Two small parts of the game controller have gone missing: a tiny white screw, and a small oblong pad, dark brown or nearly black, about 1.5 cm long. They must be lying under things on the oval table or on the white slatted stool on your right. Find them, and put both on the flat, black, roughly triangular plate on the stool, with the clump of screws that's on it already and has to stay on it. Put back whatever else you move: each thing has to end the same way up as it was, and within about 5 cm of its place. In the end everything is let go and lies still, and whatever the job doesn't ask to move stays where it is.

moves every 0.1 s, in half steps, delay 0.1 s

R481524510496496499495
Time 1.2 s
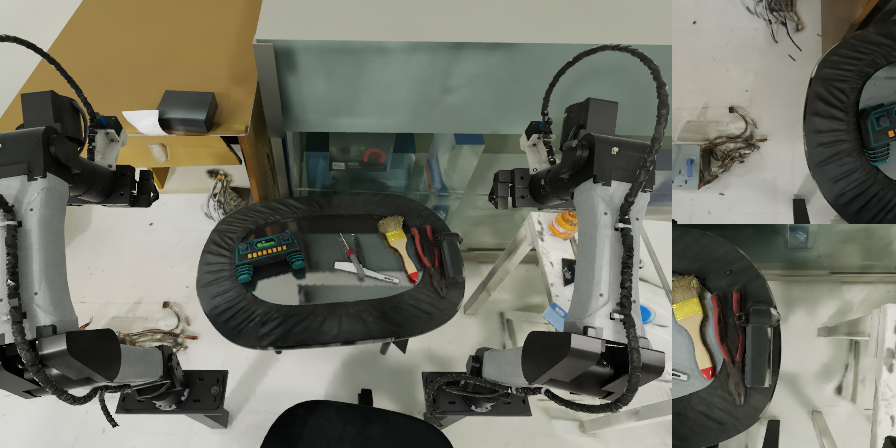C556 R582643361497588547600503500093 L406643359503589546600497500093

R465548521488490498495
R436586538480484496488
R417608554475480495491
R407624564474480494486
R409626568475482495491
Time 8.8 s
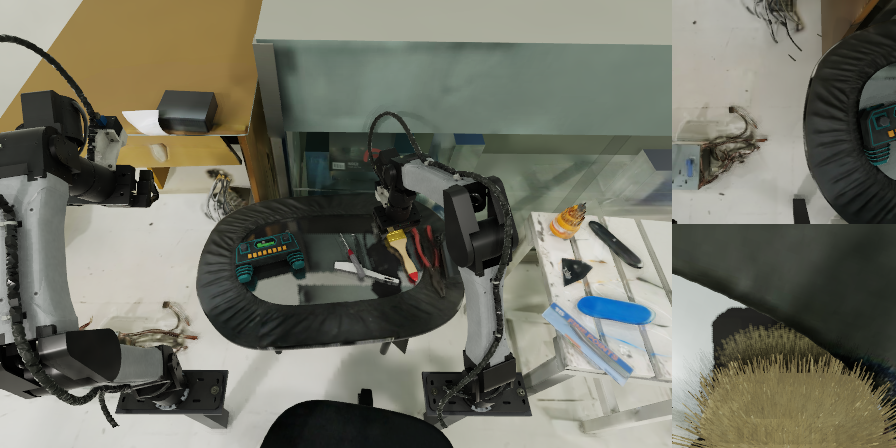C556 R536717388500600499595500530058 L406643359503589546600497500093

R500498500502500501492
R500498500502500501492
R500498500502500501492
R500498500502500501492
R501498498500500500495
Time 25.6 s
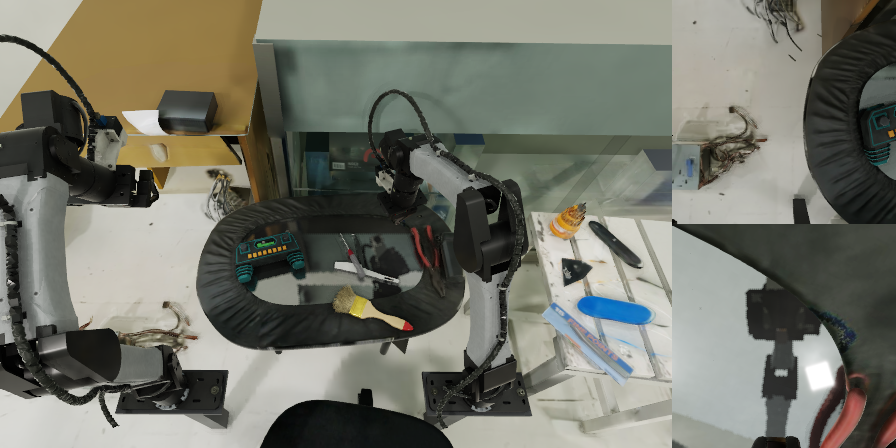C556 R538700388499600504594500535010 L406643359503589546600497500093

R613428427496578502500
R611440423493580502500
R607442425492580504500
R607442425492580504500
R607440425492580504500
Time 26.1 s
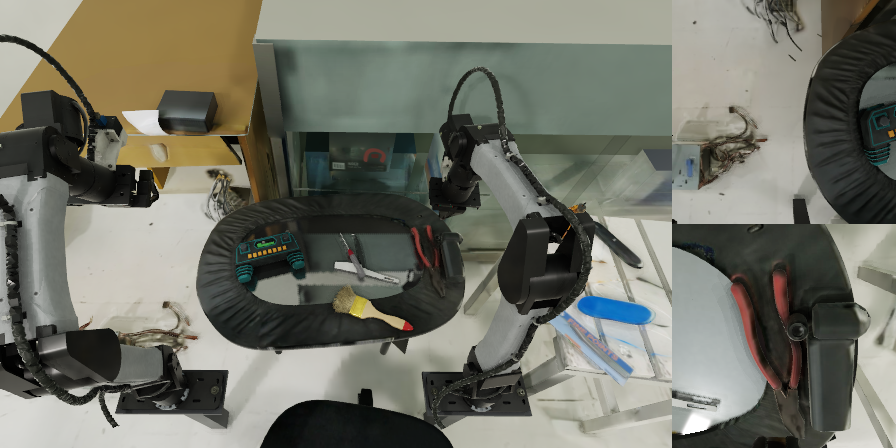C556 R560682379499600509600502490010 L406643359503589546600497500093

R607448422492580504500
R607454425492580507500
R608462433495580506500
R606468439496578505500
R605480446498576506500
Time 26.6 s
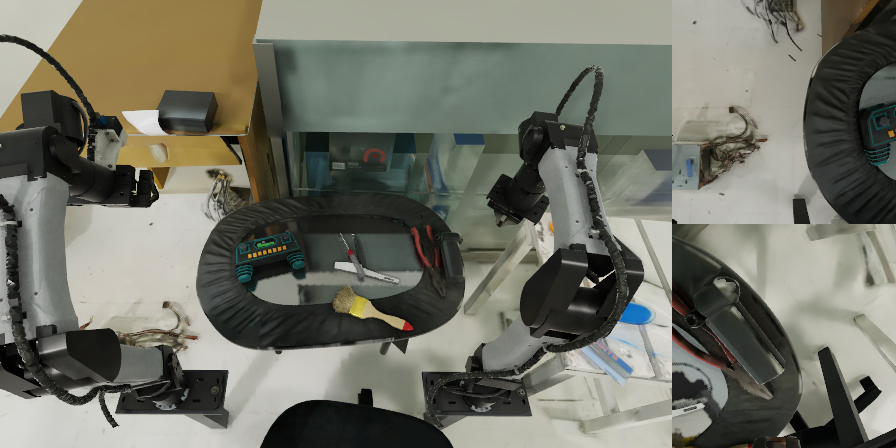C556 R588668364502600509576504435010 L406643359503589546600497500093

R607488450499576504500
R609496455501576506500
R608498459502576504500
R609508465501568506500
R609520470497560507500
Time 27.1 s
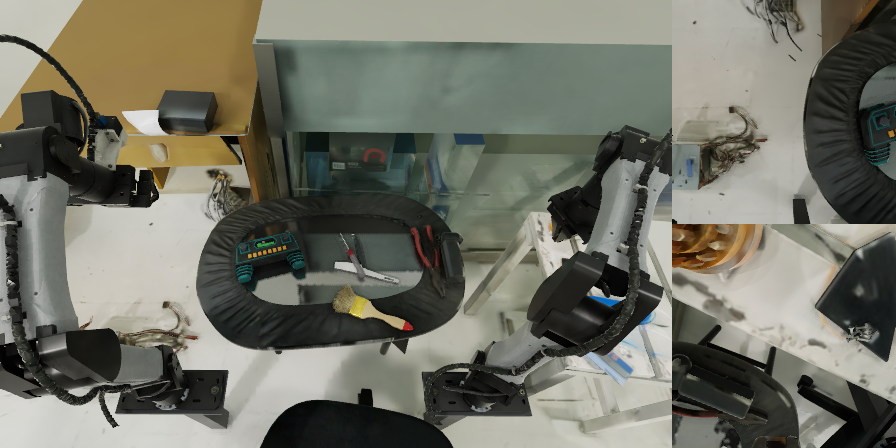C556 R612664352506599509532507406010 L406643359503589546600497500093

R596540483490542512500
R583554493486528514500
R560552499487516516500
R546544501490510512500
R526530503494504508500
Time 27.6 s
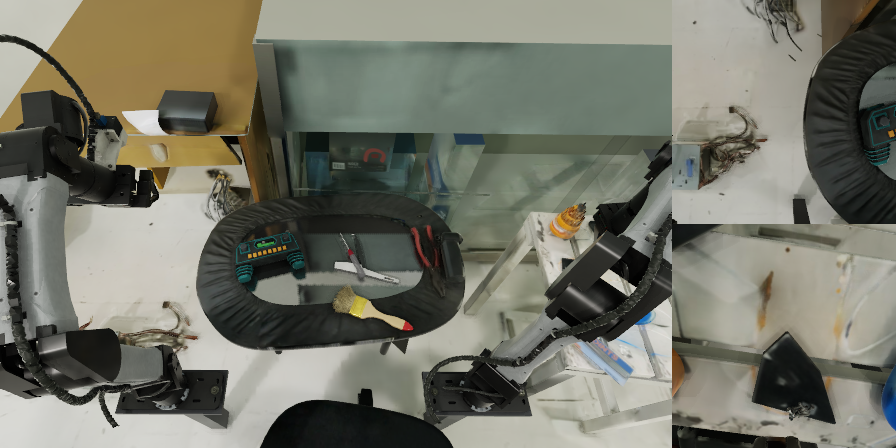C556 R630668347503600504505504400010 L406643359503589546600497500093

R513522503495500506500
R505520504495498506500
R505520504495498506500
R505522504495498506500
R505522504495498506500
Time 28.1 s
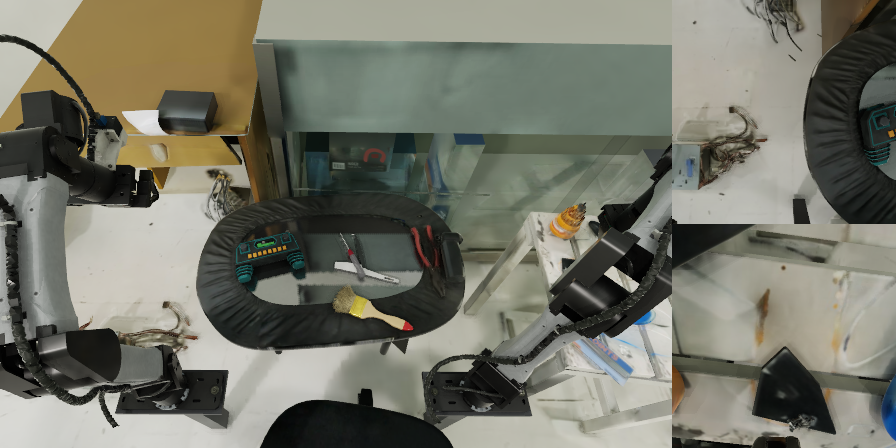C556 R632669347502600504504504400010 L406643359503589546600497500093

R505522504495498506500
R505522504495498506500
R505522504495498506500
R505522504495498506500
R503520503496498505500
R502512501
R502504501
hold
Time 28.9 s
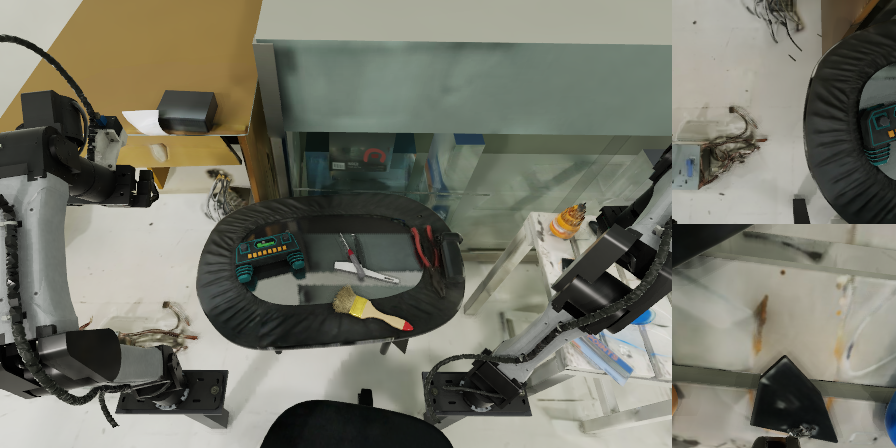C556 R632671348500600502504502400010 L406643359503589546600497500093

hold
hold
hold
hold
hold
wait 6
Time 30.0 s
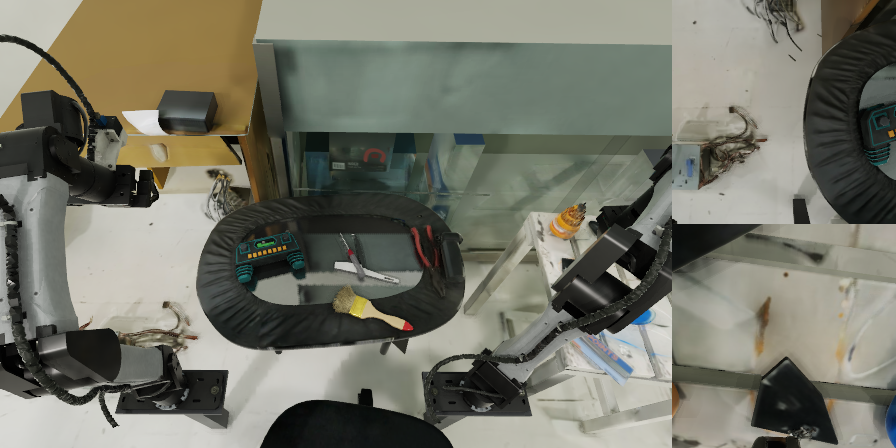C556 R632671348500600502504502400010 L406643359503589546600497500093

R496508499499508502500
R494514498499514502500
R494516498499516502500
R493514499500520500500
R494510501501524498500
R494506501501522498500
R494504501503524497500
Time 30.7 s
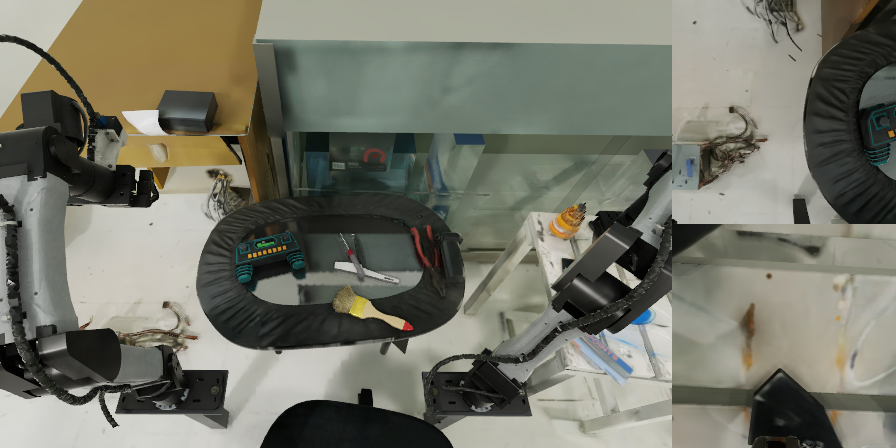C556 R632676347498600500496500400010 L406643359503589546600497500093

R493504499503524497500
R493502499503522497500
R493498499504524495500
R492498501505524494500
R490496500504522495500
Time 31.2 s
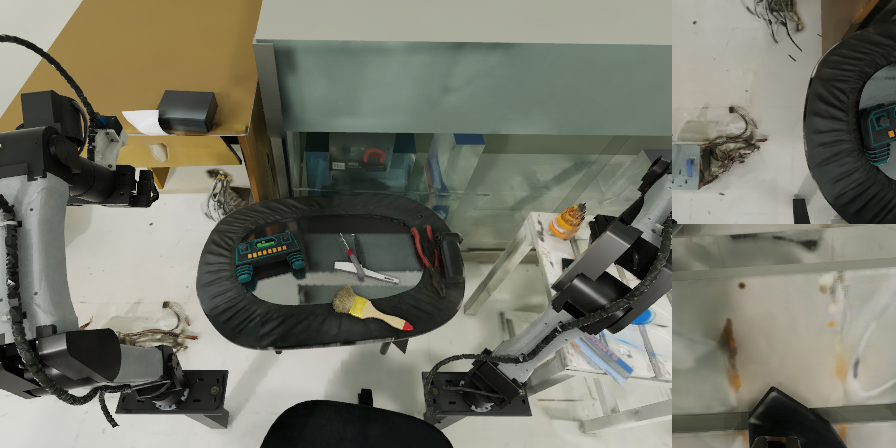C556 R631680347497600499484499401010 L406643359503589546600497500093

R492494501505522494500
R490492502505524494500
R489492501505522494500
R490494502505516494500
R492496504505510494500
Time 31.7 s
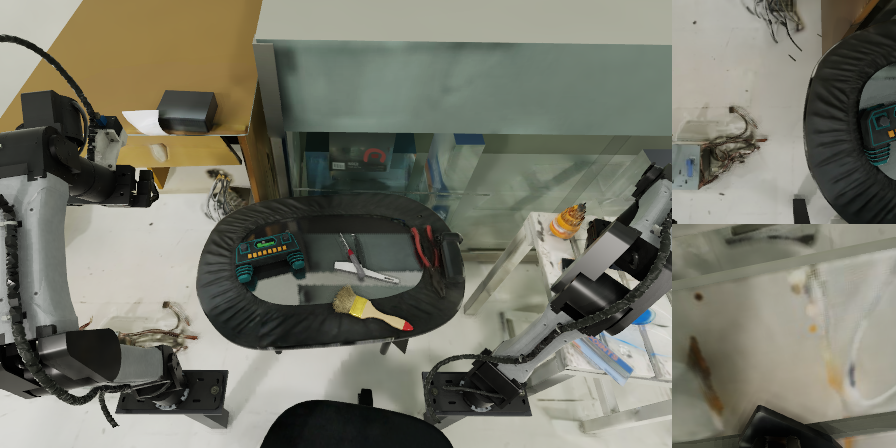C556 R631683346497600499472498404010 L406643359503589546600497500093

R492496504504506495500
R493500502504504495500
R500500500500500500500
hold
hold
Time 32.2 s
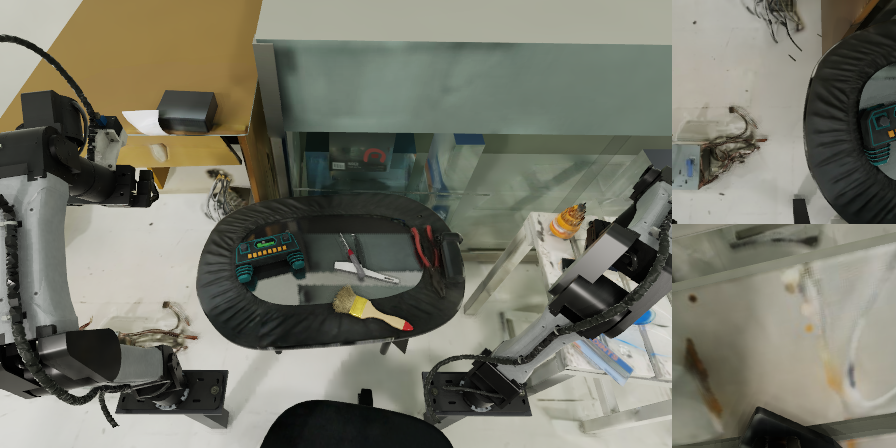C556 R631683346498600501470500405010 L406643359503589546600497500093

hold
R499496502
R499494502
R499494502500500500514
R499494502500500500508
R500494500
R500494500
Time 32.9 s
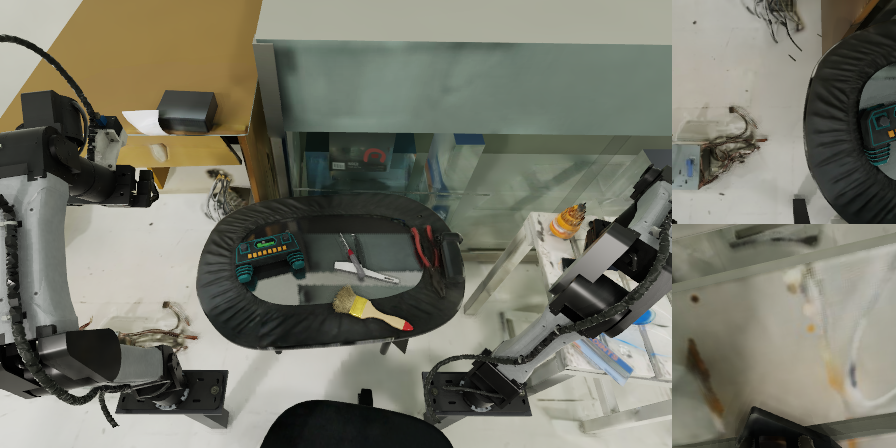C556 R631683347498600500470500405019 L406643359503589546600497500093

R500494500
R500494500
R500494500
R498482499
R500470497
R506452499503518497500
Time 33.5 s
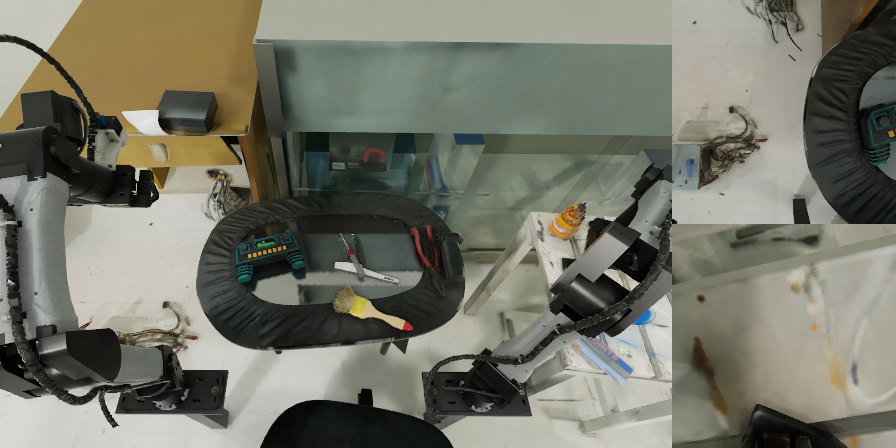C556 R631682347498600500470500405018 L406643359503589546600497500093

R510442500505534497500
R528444507507548498512
R547450512506556499512
R538472507503544503507
R544486510502542504513
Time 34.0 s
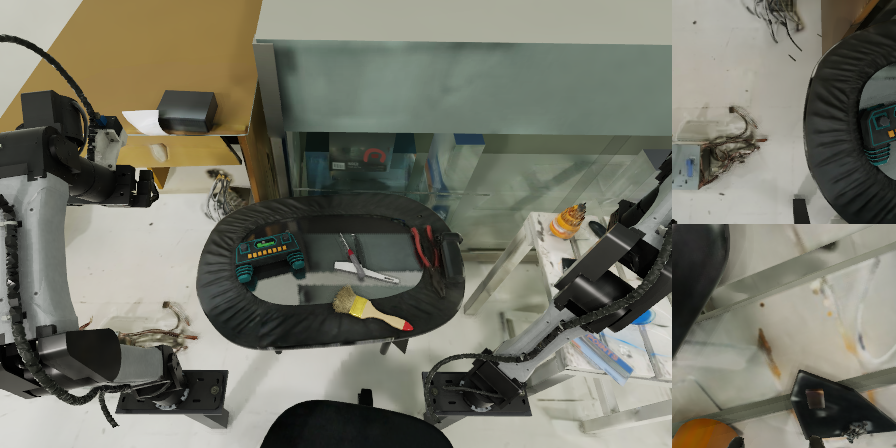C556 R638670350504600507453508412029 L406643359503589546600497500093

R545490511502542504513
R550486515504540501507
R547494512504538501513
R535498508503536503513
R532498508503532500507
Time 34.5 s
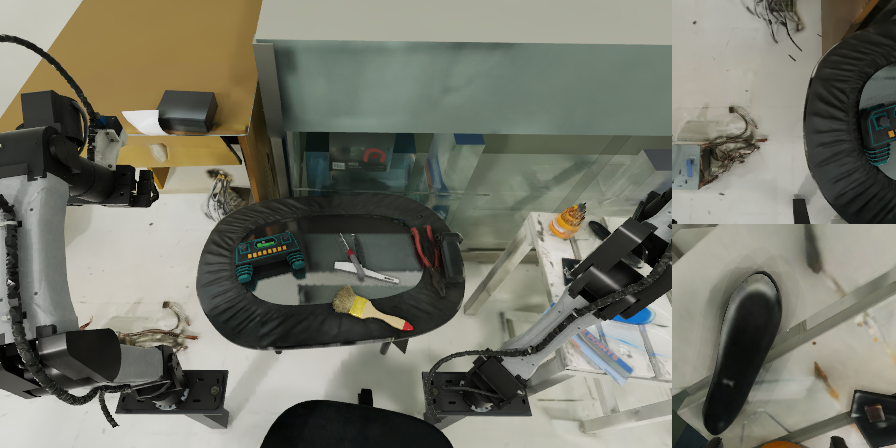C556 R648668354505600509435510425050 L406643359503589546600497500093

R528500507502528501500
R523500503502526501500
R516500500502518501500
R511500496502520501505
R511498499503522500505
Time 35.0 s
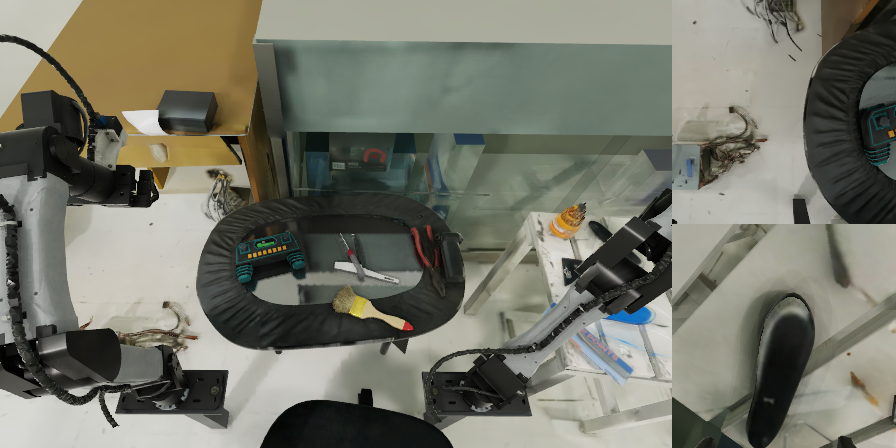C556 R653668356507599510426511434054 L406643359503589546600497500093

R516498503504526498500
R519500505504528498500
R522502505504528498500
R517502504503522497500
R514500501501516498500
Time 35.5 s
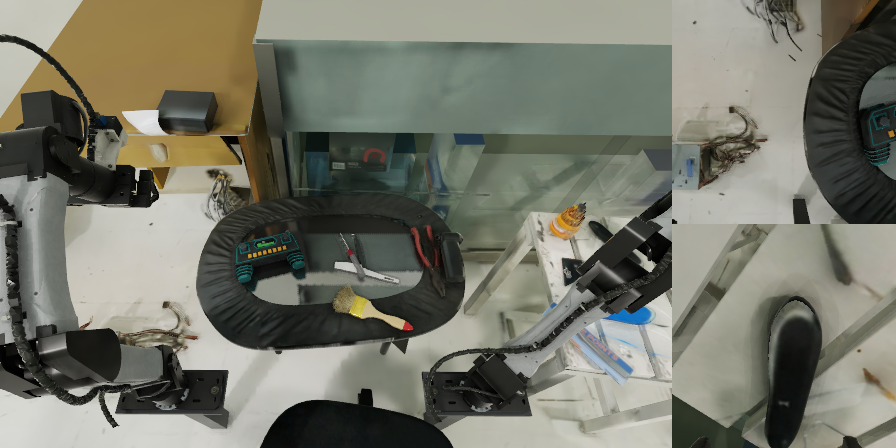C556 R655668356508599510418512444058 L406643359503589546600497500093

R510500500501510498500
R510500500500508497500
R505502497498506499500
R505502497
R505502497
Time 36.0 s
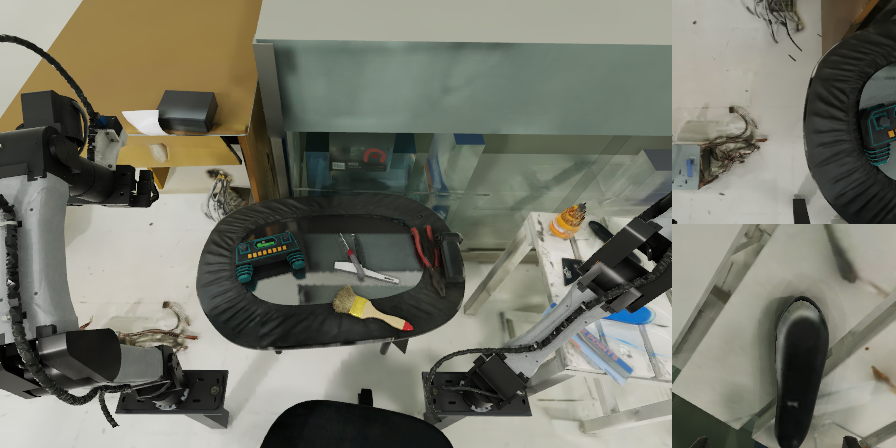C556 R656668357508599511416513447058 L406643359503589546600497500093

R505502497
R505502497
R505502497
R505500497
R504500498
R504500498
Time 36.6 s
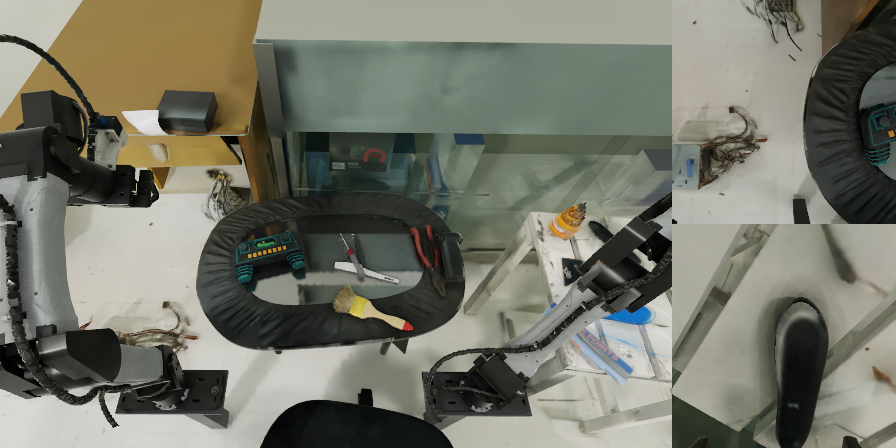C556 R656668357508599511416513448058 L406643359503589546600497500093

R504500498
R503500497
R503500497
R503500497
R503500497
R504498498
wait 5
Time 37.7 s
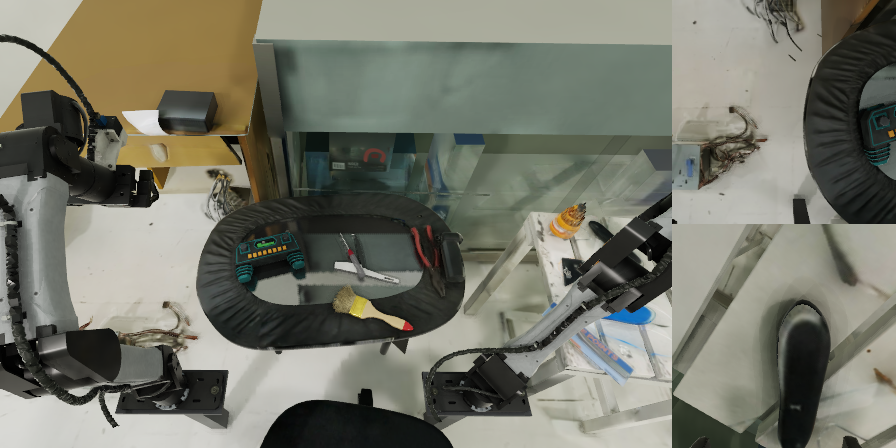C556 R656668356509599510415513448058 L406643359503589546600497500093

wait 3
R497508497
R497512497
R497516497
R497510500500502500500
R497506500
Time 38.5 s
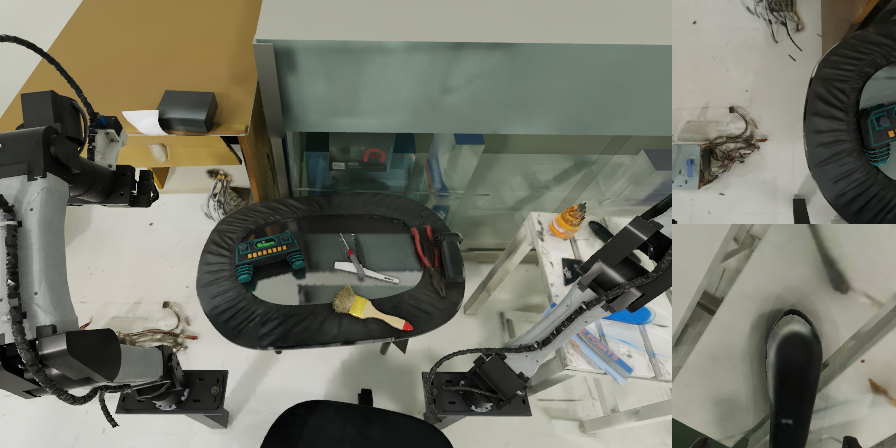C556 R656671356506599508415510448058 L406643359503589546600497500093

R497502500
R496506499500500497500
R497498500
R496496502502500494500
R494498501
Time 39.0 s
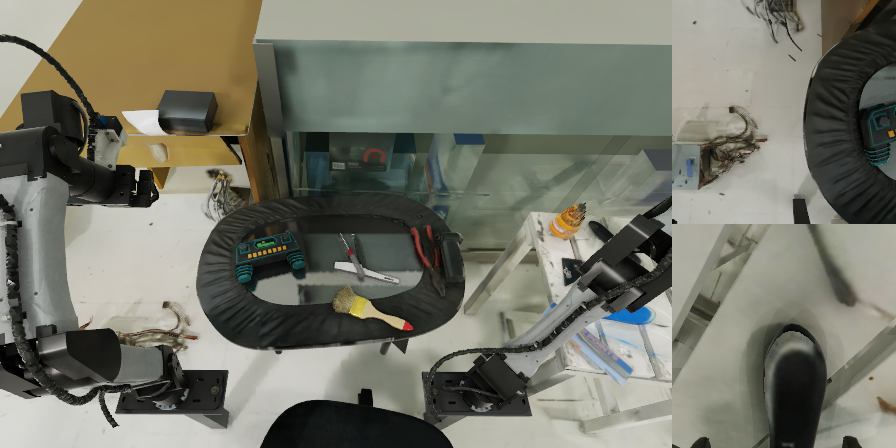C556 R656676356505600506414508449058 L406643359503589546600497500093

R494496501502500494500
R494490501503500493500
R494488501503500493500
R494488501503500493500
R493486499503500493500
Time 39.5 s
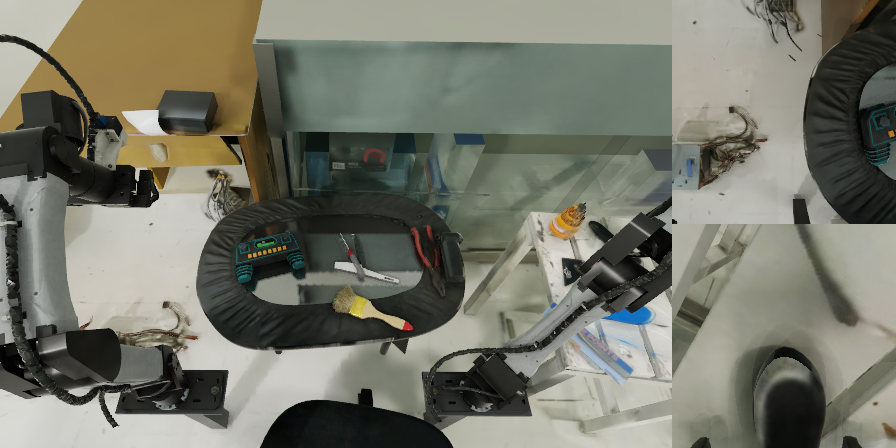C556 R656680355504600504414506450058 L406643359503589546600497500093

R492488501505500494500
R490490502505500494500
R492488504505500494500
R492488504505500494500
R493490505505498494500
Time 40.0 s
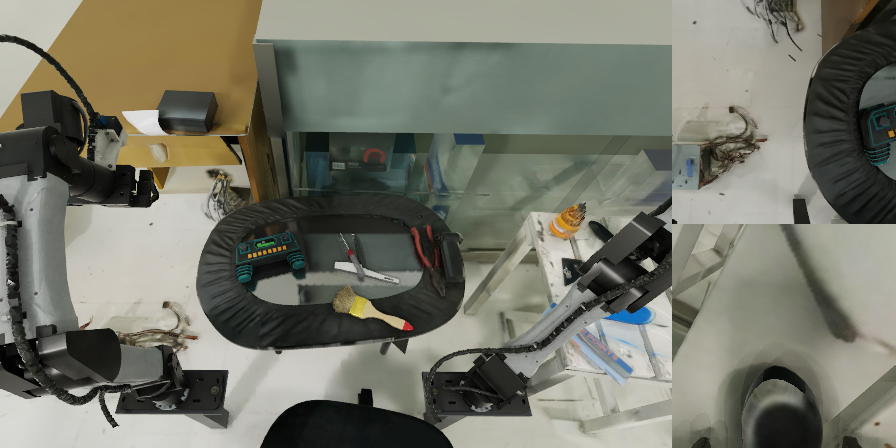C556 R656682355504600503413505451058 L406643359503589546600497500093

R492490504505498494500
R493490505506498492500
R493496505505498494500
R493498505504498495500
R500500500500500500500
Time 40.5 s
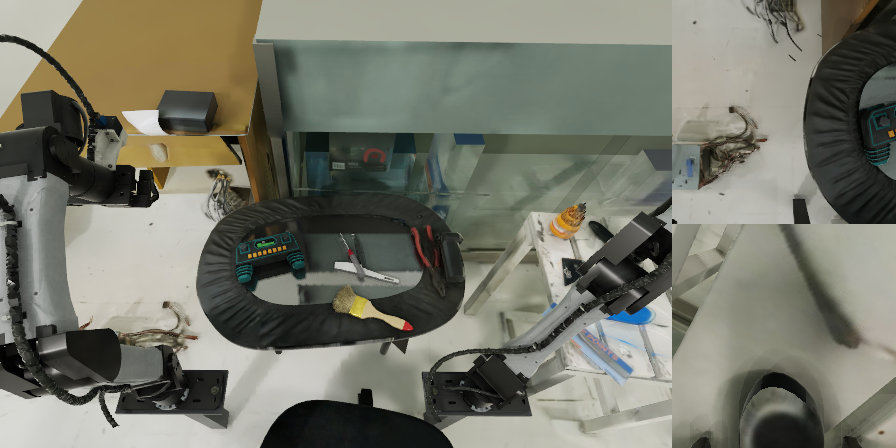C556 R656683355505600504413506451058 L406643359503589546600497500093

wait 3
R497498503
R499496502
R499496502500500500495
R497498500500500500495
R496500499500500500492
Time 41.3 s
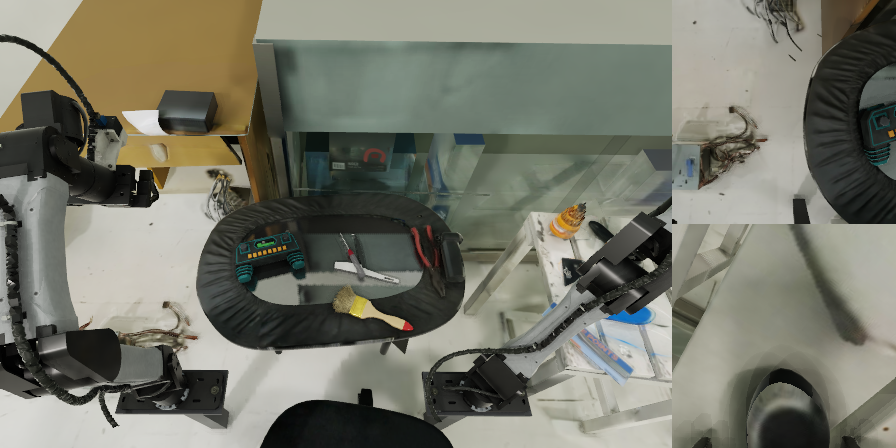C556 R657683355506600504413507451055 L406643359503589546600497500093

R496500499500500500492
R497500497500500500492
R497500497500500500492
R496500499500500500492
R496500499500500500492
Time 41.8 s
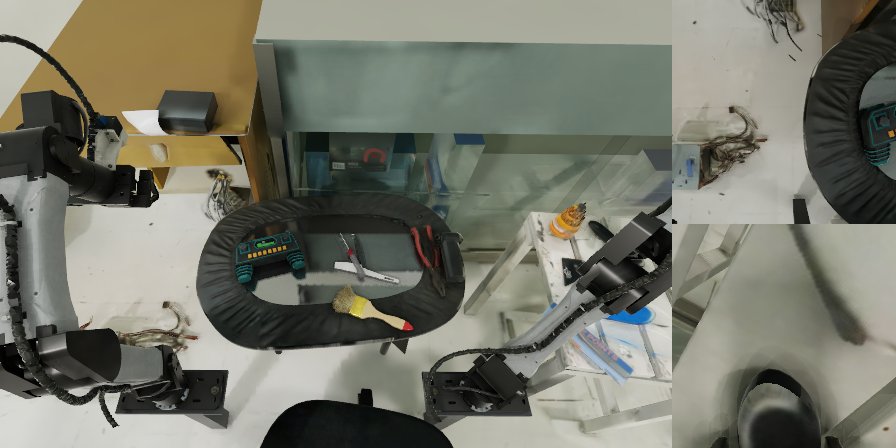C556 R657683355506600504413507451041 L406643359503589546600497500093

R496500499500500500492
R497500497500500500492
R497500497500500500495
R497500497500500500495
R497480500500498500506
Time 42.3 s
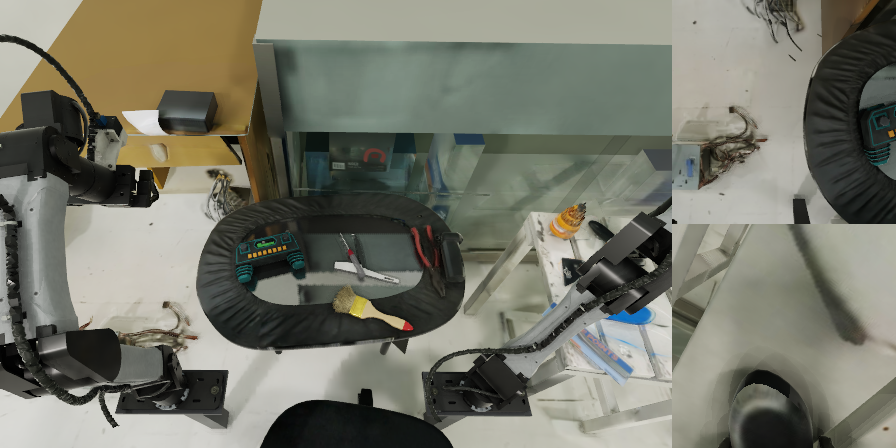C556 R657683355506600504413507451037 L406643359503589546600497500093

R496462502
R502452523503498497500
R507456536507500495500
R502470542505500497500
R494484536504498498500
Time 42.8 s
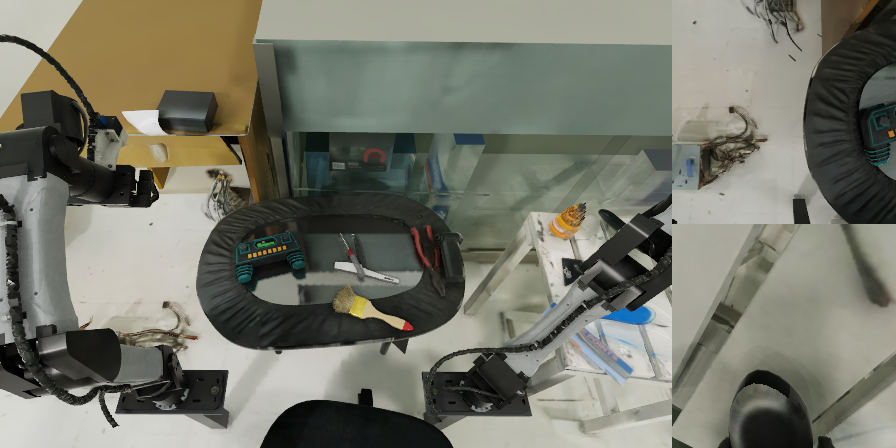C556 R659675359510599508413513452037 L406643359503589546600497500093

R494490533
R494492529504500498500
R499492527
R497494523504500498500
R500492526
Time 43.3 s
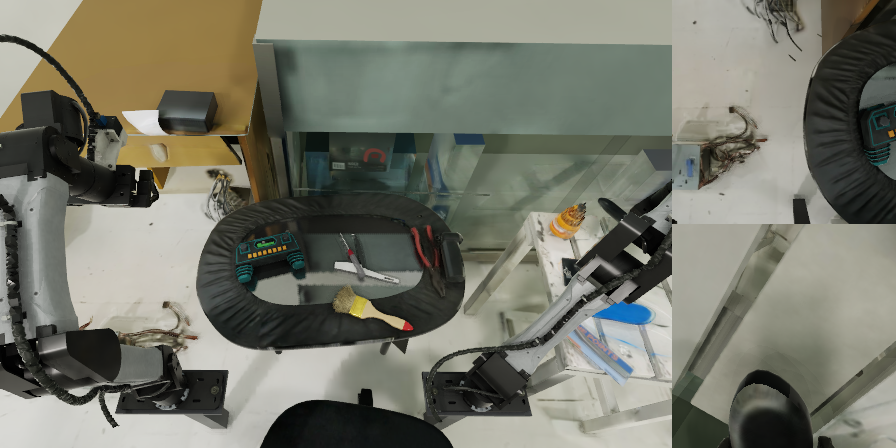C556 R660673364512599510414515452037 L406643359503589546600497500093

R500494523504498498500
R498494524
R496496520504498498500
R495498516
R492500509
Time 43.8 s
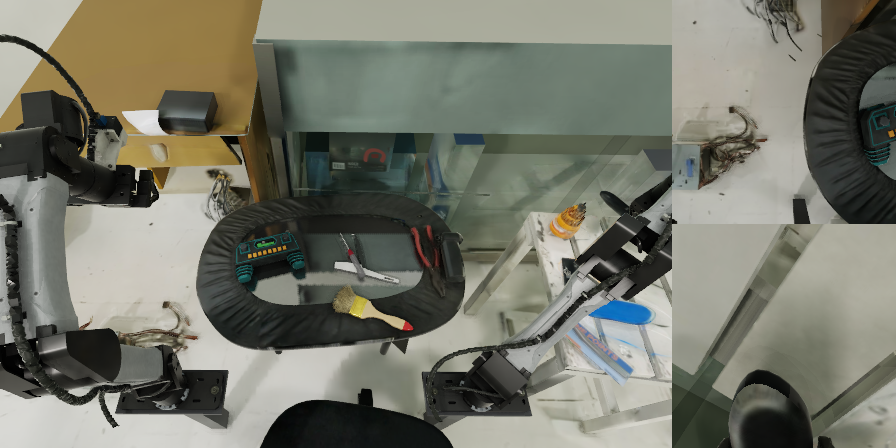C556 R661672367514598512414518453037 L406643359503589546600497500093

R492496509
R495492509
R495492509
R495492509
R495492509
R495492509
R495492509
R495492509
R495492509
R495492509
R495492509
R495492509
R495492509
R495492509
R495492509
R495492509
R495492509
R495492509
R495492509
R495492509
R495492509
R495492509
R497492507
R497492507
R488496480499498502500
R479500452495496506500
R474504425491496508500
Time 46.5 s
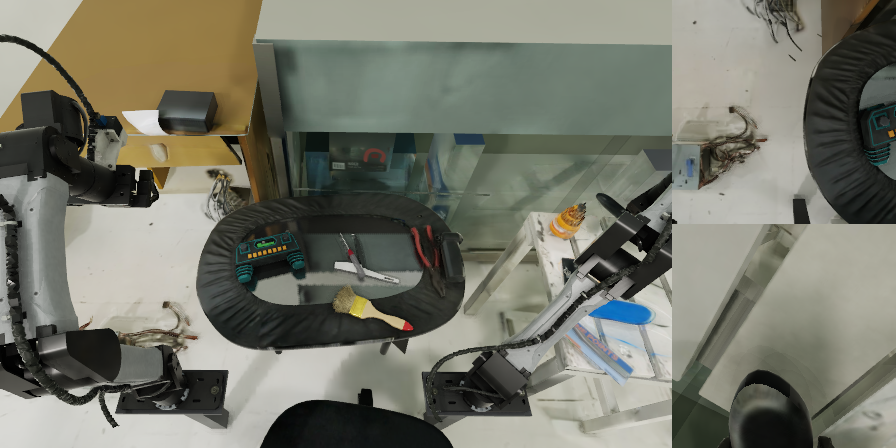C556 R659675367510599509413513452037 L406643359503589546600497500093

R477488414495494503500
R489492437503494497500
R498506465506494492500
R505518494508492491500
R508522506508492491500
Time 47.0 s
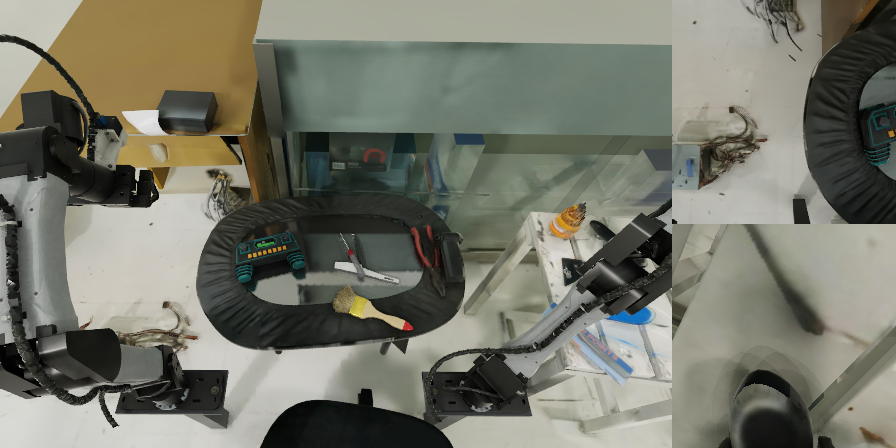C556 R654681353503600502412503452037 L406643359503589546600497500093

R511510512509494489500
R508508509508494491500
R507508508505496494516
R507508508504494495516
R505506507503496497510
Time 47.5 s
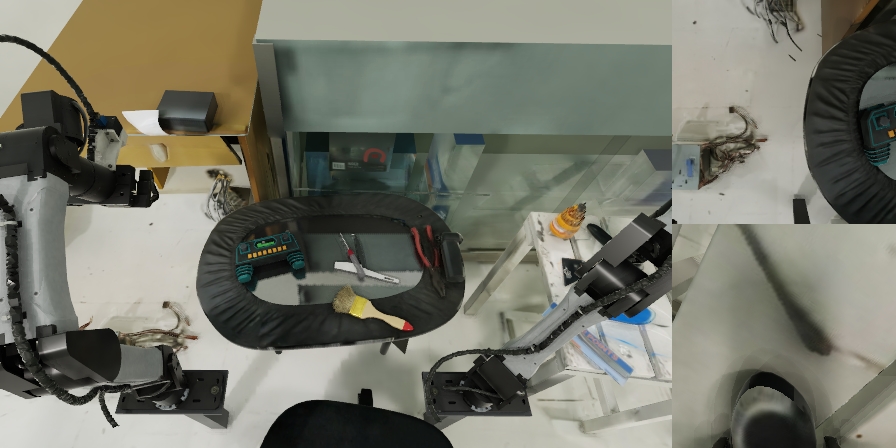C556 R655683353505600504413507452041 L406643359503589546600497500093

R500506503
R499506502
R499506502
R497476500
R497448500
R484446479501492498500
R462464451499488502500
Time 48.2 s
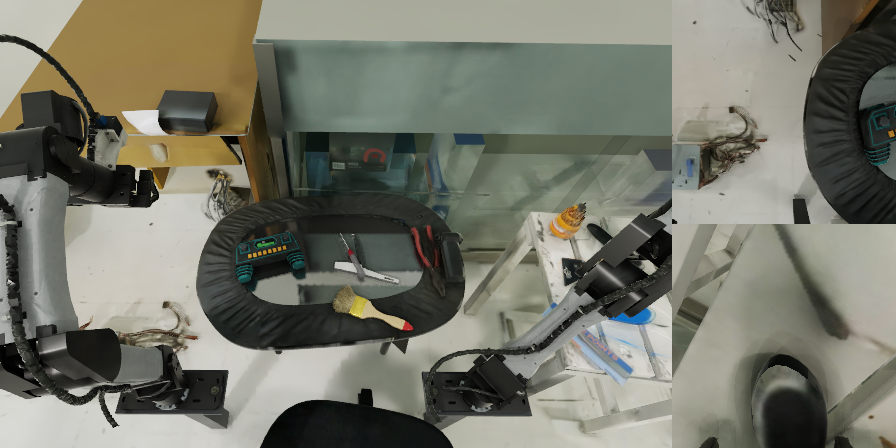C556 R657679354509599506413511452051 L406643359503589546600497500093

R426484404494482508508
R412472380496476505508
R411458368501476498508
R414456371504474495500
R413468375504478495500
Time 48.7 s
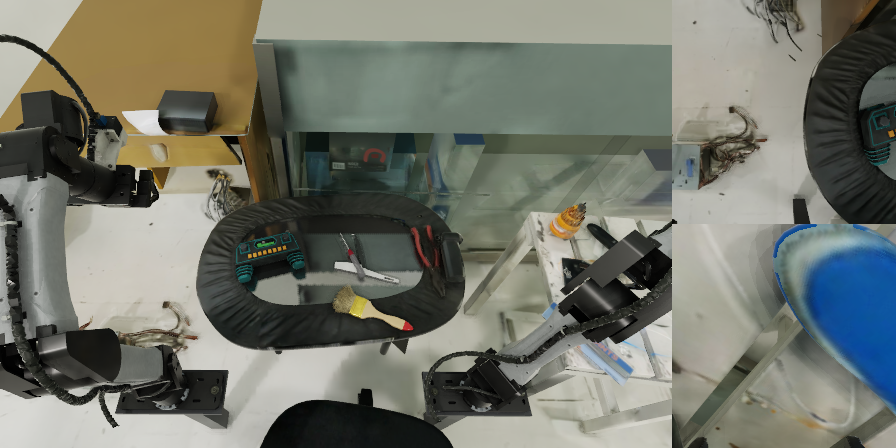C556 R642675334504600502417504445061 L406643359503589546600497500093

R410480376501482498500
R413486388499484502500
R420486402497486503500
R435490424499486504500
R445496440499486504500
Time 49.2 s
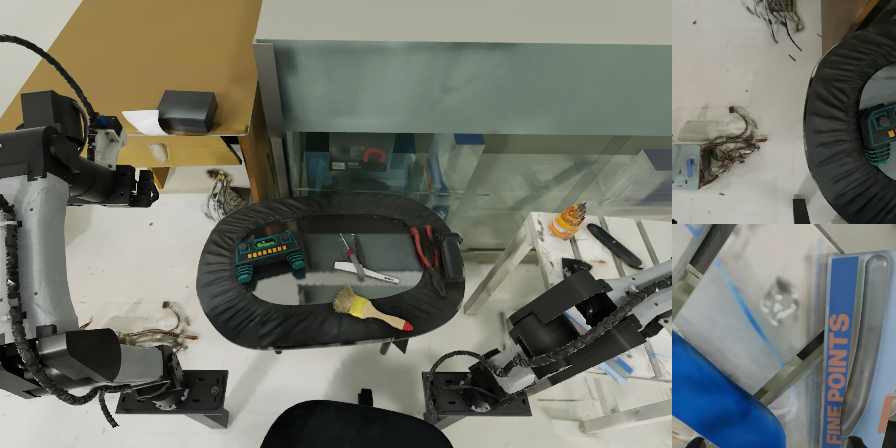C556 R627671310506600502419506442062 L406643359503589546600497500093

R462500467499486504500
R474502484500488503500
R485502496500490503500
R487502497500494503500
R488500498
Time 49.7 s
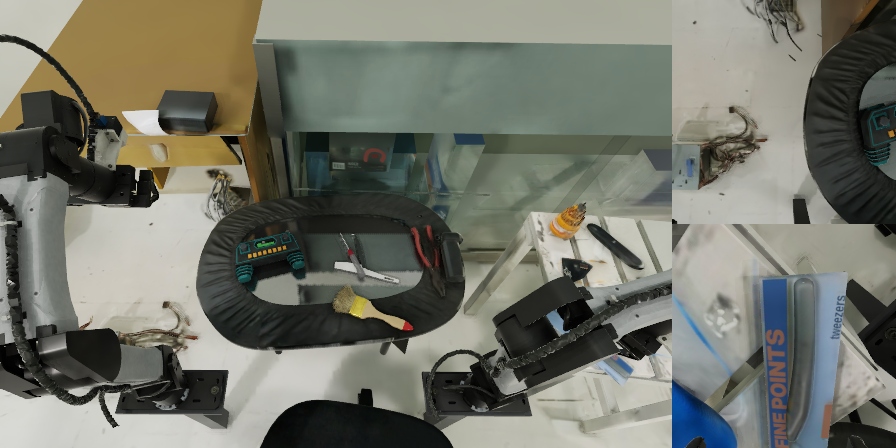C556 R623670304505600501421504439062 L406643359503589546600497500093

R488500498
R488500498
R491500498
R491500498
R491500498
R490500500
R490500500
R491500498
R491500498
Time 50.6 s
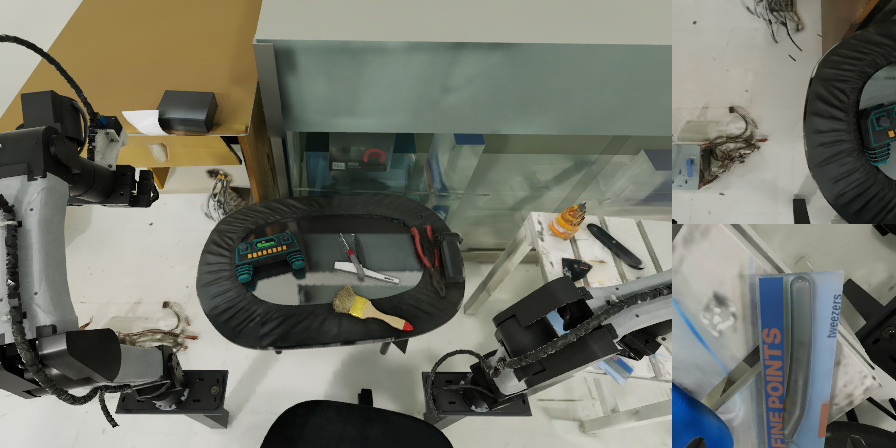C556 R622670304504600501421504438062 L406643359503589546600497500093

R491500498
R493500499
R493500499
R493500499
R493500499
R493500499
R493500499
R493500499
R494500501
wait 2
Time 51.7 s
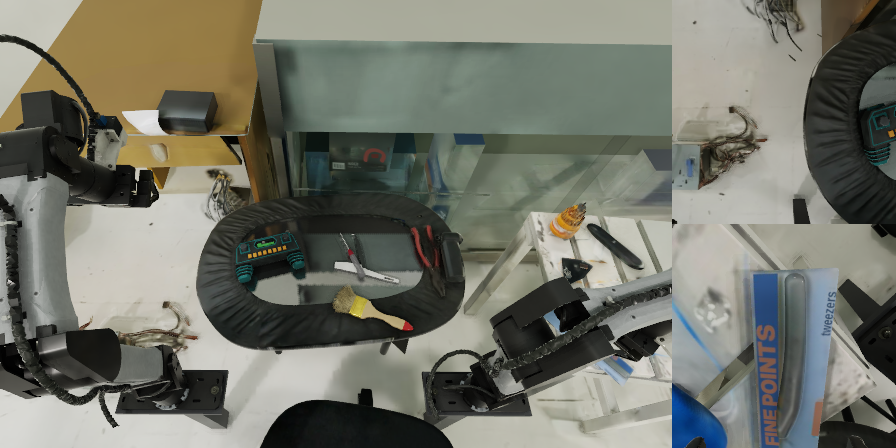C556 R621670304504600501422504437062 L406643359503589546600497500093

hold
R499508502
R499512502
R499514502
R505514504501498498500
R507516503
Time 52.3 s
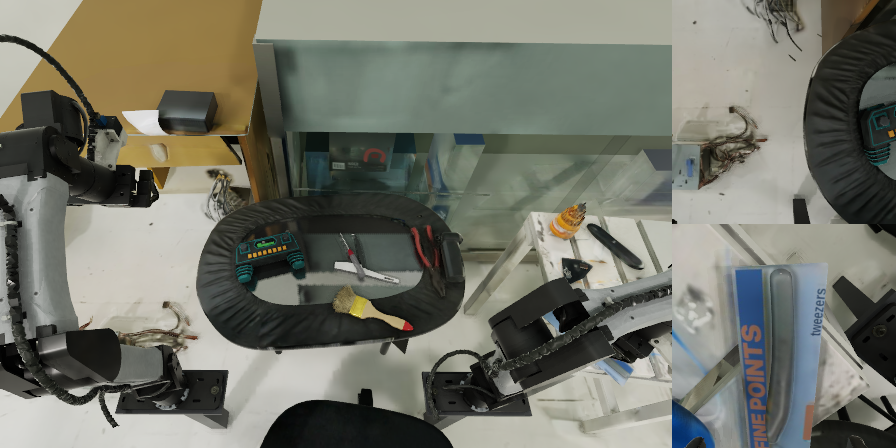C556 R620672304501600501422501437062 L406643359503589546600497500093

R509516505
R509516505
R512514504503498497500
R512514504
R512514504
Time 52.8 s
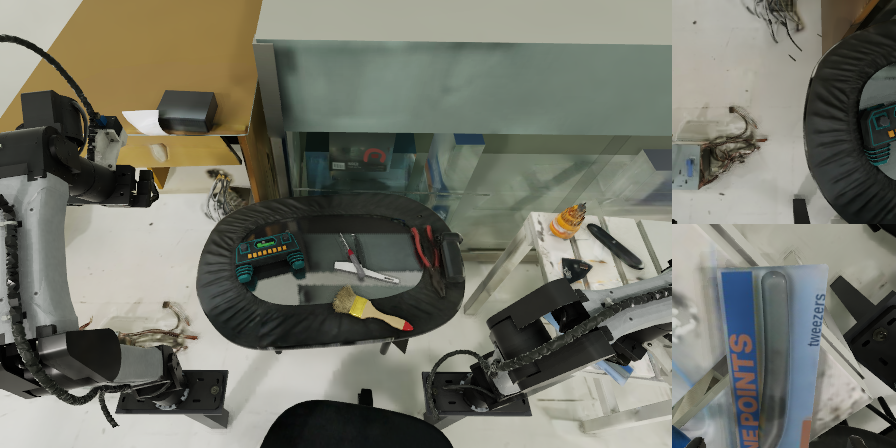C556 R619675304500600500423500437062 L406643359503589546600497500093

R509518505
R509516505
R510516503503500497500
R510514503
R510514503501500496500
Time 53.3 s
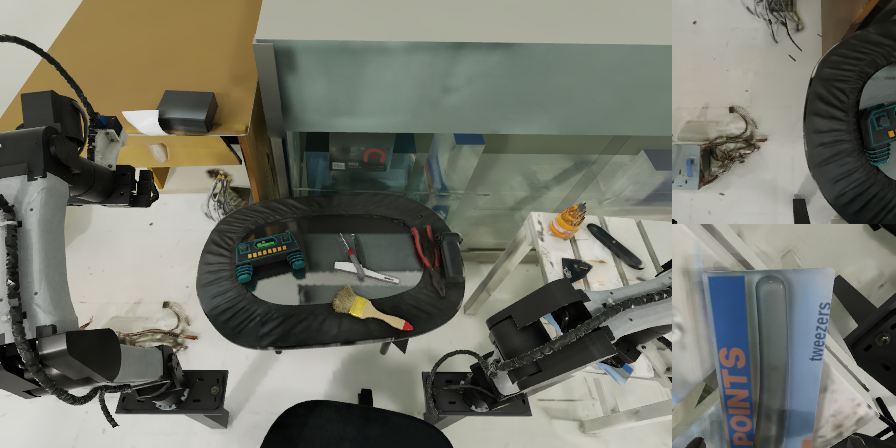C556 R619679304499600500423500436062 L406643359503589546600497500093

R510516503
R512516504
R512514504
R512514504
R512514504
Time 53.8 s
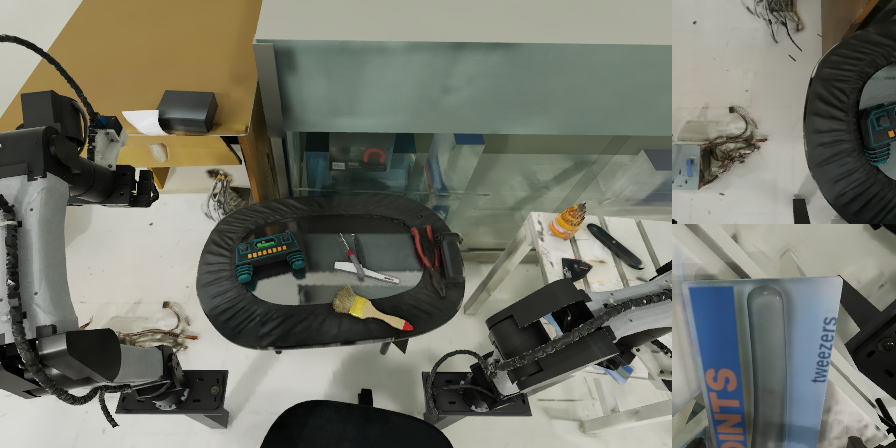C556 R618682303498600500423499436062 L406643359503589546600497500093

R513512503
R513514503
R513516503
R500500500500500500500
R500500500500500500500
